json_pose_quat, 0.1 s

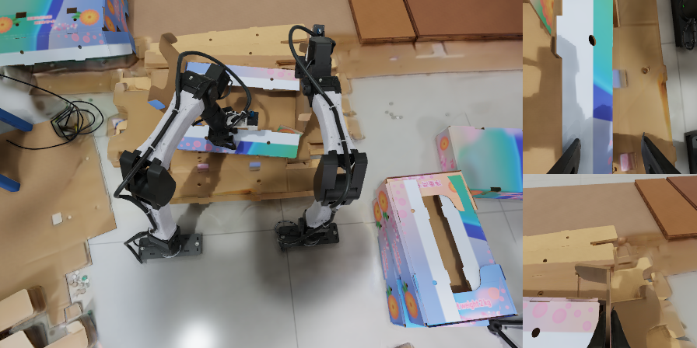R 503 -258 288, 85 -12 -52, -14 -99 1, 3. L 277 -4 217, -15 -40 -90, -98 14 10, 53. Camera -151 -29 1017, 36 -6 -93, -8 -100 3
{"right": {"position": [0.503, -0.258, 0.288], "rotation": [0.037, 0.870, -0.057, 0.488], "gripper": 0.003}, "left": {"position": [0.277, -0.004, 0.217], "rotation": [0.194, 0.649, -0.729, 0.100], "gripper": 0.053}}

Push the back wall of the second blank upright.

{"right": {"rotation": [0.038, 0.870, -0.056, 0.488], "gripper": 0.000}, "left": {"position": [0.292, -0.002, 0.240], "rotation": [0.188, 0.646, -0.731, 0.113], "gripper": 0.055}}
